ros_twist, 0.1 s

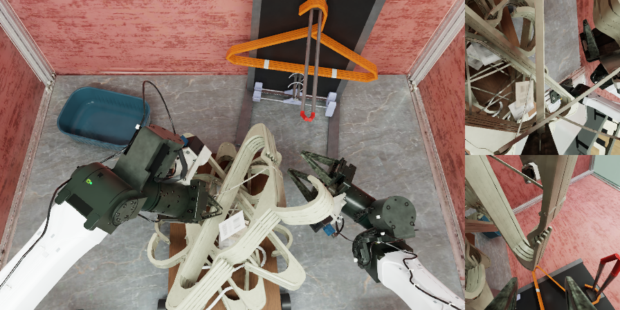R 307 -131 276, 55 82 17, 27 -37 89, 50. L 218 33 278, 5 -68 -73, -20 -73 66, 5. Camera 10 7 913, 45 -1 -89, -1 -100 1

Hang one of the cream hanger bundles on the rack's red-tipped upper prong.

right_twist: {linear: {x: -0.045, y: 0.029, z: 0.028}, angular: {x: -0.18, y: -0.22, z: 0.27}}
right_gripper: {position: 0.050}
left_twist: {linear: {x: -0.005, y: -0.020, z: 0.009}, angular: {x: -0.55, y: 0.40, z: 0.05}}
left_gripper: {position: 0.000}
